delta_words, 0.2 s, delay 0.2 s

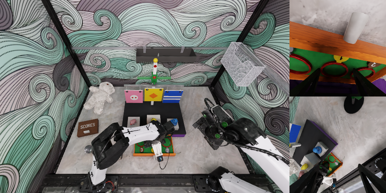R 294 580 252, 1 92 39, 61 30 -73, 97. L 52 768 265, -5 99 13, -96 -2 -26, 78. Camera 792, 0 76 65, 100 0 0

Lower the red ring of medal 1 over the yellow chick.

R right 0 tipaway 0 open 1 L right 2 down 2 away 2 tipaway 1 tipright 1 close 1
